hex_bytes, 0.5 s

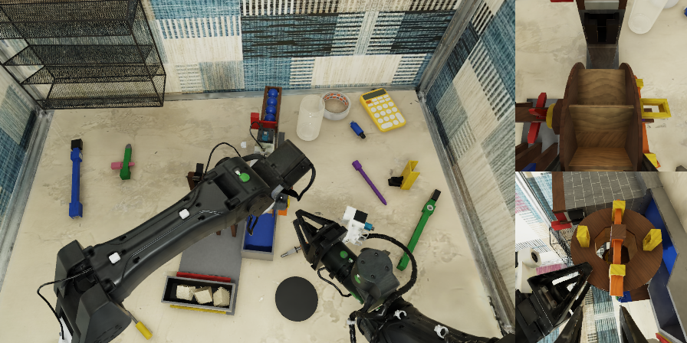R 82 681 266, -62 10 78, -6 98 -17, 34. L 4 662 335, 5 85 52, 99 1 -11, 58. Camera 827, -1 87 49, 100 1 0

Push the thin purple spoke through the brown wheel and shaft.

8007F980E7F1802805A1C7EA81A7F07FC9C07CFD1B
